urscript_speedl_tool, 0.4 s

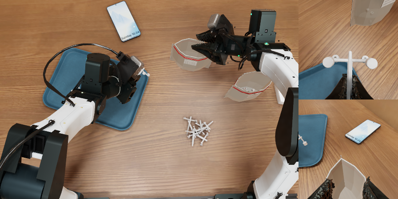R 148 751 435, -83 42 36, 40 2 91, 28. L -40 814 349, 59 63 51, 68 -5 -73, 4. Camera 900, 0 95 32, 100 0 0

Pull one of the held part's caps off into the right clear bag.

speedl(in_tool([0.005, 0.001, -0.005, 0.00, 0.00, -0.02]), a=5) # right
rq_move(173) # right
speedl(in_tool([0.071, 0.062, 0.040, -0.34, 0.02, 0.25]), a=5) # left
rq_move(255) # left
